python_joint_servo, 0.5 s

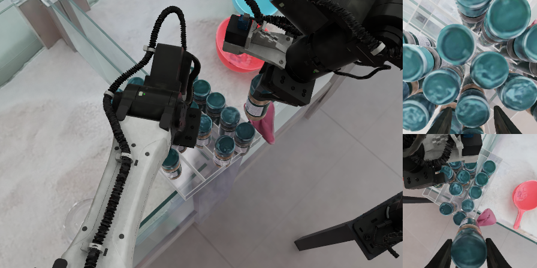R joints 30 90 98 -72 -6 -12, 303 -115 256, 32 32 -89, 69 -73 -1, 39. L joints -39 115 100 -59 -1 0, 352 28 120, 23 -17 -96, -62 -78 -1, 48. Camera 101 103 771, 31 -16 -94, -47 -88 0
right.servo_j([0.521, 1.568, 1.710, -1.255, -0.111, -0.207])
right.gripper.move(0.039)
left.servo_j([-0.676, 2.001, 1.752, -1.033, -0.013, -0.008])
left.gripper.move(0.048)

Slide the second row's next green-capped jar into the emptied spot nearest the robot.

right.gripper.move(0.028)
left.servo_j([-0.676, 2.008, 1.752, -1.032, -0.013, -0.008])
left.gripper.move(0.047)
